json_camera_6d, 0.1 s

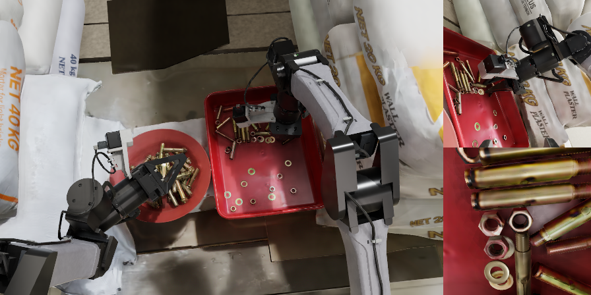R 136 -34 921, -3 45 89, 4 -89 45, 22. L -85 24 752, 76 -57 32, 33 -8 -94, 40. Camera 934, -2 -44 -90
{"right": {"position": [0.136, -0.034, 0.921], "rotation": [-0.999, -0.049, -0.004, 0.042, -0.893, 0.449], "gripper": 0.022}, "left": {"position": [-0.085, 0.024, 0.752], "rotation": [-0.559, -0.820, -0.123, 0.329, -0.083, -0.941], "gripper": 0.040}}

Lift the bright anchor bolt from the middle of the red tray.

{"right": {"position": [0.139, -0.036, 0.920], "rotation": [-0.999, -0.051, -0.013, 0.040, -0.894, 0.447], "gripper": 0.000}, "left": {"position": [-0.085, 0.024, 0.751], "rotation": [-0.559, -0.820, -0.122, 0.329, -0.084, -0.941], "gripper": 0.040}}
